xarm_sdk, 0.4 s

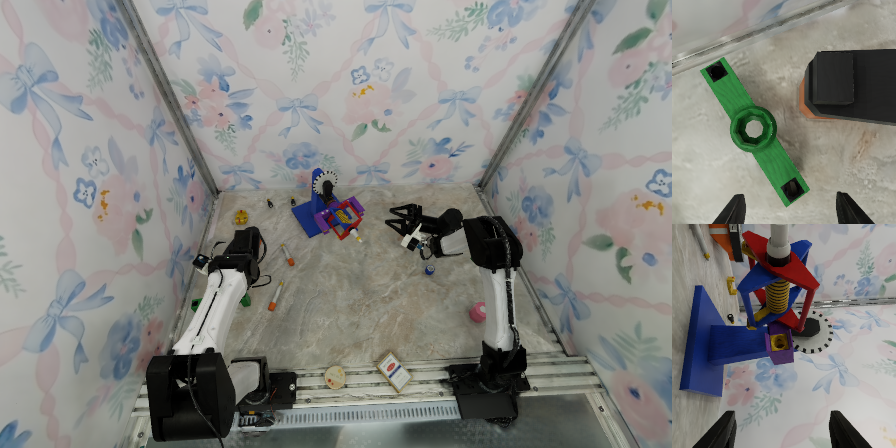R 471 -106 138, 22 97 11, 1 -11 99, 55. L 239 385 135, 26 47 -85, 92 -39 7, 53. Camera -123 113 859, 62 -3 -78, -5 -100 1
right.set_servo_cartesian([471.2, -106.2, 138.1, 83.9, -1.9, 167.7])
right.set_gripper_position(501)
left.set_servo_cartesian([239.3, 384.7, 135.5, 175.3, -32.0, 69.5])
left.set_gripper_position(482)

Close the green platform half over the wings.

right.set_servo_cartesian([471.3, -106.2, 138.2, 83.9, -1.9, 167.7])
right.set_gripper_position(511)
left.set_servo_cartesian([218.5, 398.7, 135.6, 179.2, -34.6, 70.2])
left.set_gripper_position(487)
